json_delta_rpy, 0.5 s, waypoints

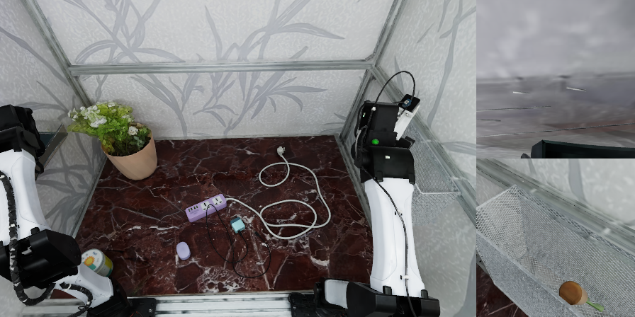R 300 -449 436, 58 -71 -39, -77 -64 3, 54. L 262 574 374, 4 83 -56, 100 -6 -2, 91. Camera -151 -55 896, 65 0 -76, -2 -100 -1

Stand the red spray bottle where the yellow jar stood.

{"right": {"position": {"x": 0.1, "y": -0.1, "z": -1.0}, "rotation": {"roll": 0.1, "pitch": 0.1, "yaw": 0.1}, "grip": 0.60}, "left": {"position": {"x": 8.5, "y": 3.8, "z": -5.7}, "rotation": {"roll": -1.1, "pitch": -0.9, "yaw": -1.4}, "grip": 1.00}}
